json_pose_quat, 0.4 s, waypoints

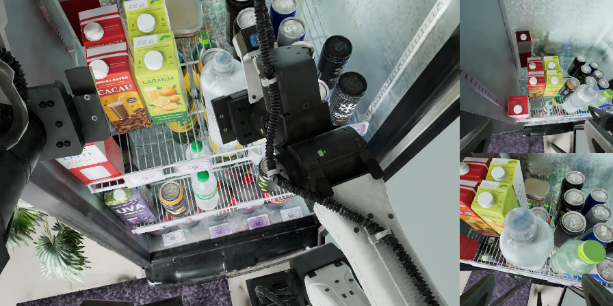R 286 -115 638, 74 14 -66, 16 -99 -2, 90. L 235 117 841, 82 -10 -56, -8 -100 5, 94. Camera -17 -15 1210, 35 -8 -93, -23 -97 0
{"right": {"position": [0.286, -0.115, 0.638], "rotation": [0.045, -0.909, -0.070, -0.408], "gripper": 0.090}, "left": {"position": [0.235, 0.117, 0.841], "rotation": [0.041, 0.884, -0.025, 0.466], "gripper": 0.094}}

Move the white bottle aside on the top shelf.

{"right": {"position": [0.287, -0.112, 0.637], "rotation": [0.045, -0.899, -0.065, -0.432]}, "left": {"position": [0.237, 0.117, 0.848], "rotation": [0.042, 0.877, -0.025, 0.478]}}
